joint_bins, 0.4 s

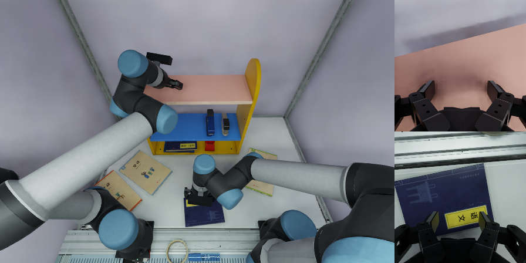R joints -140 -94 141 -134 -83 -134, 139 31 73, -12 7 -99, 10 99 5, 62. L joints -216 -106 113 -140 -79 -12, 519 153 432, 65 -23 -73, -34 -94 0, 78. Camera -133 32 898, 64 1 -77, 0 -100 -1

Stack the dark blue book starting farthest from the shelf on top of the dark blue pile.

133 118 137 180 145 85 186 128 128 128 128 128 128 235
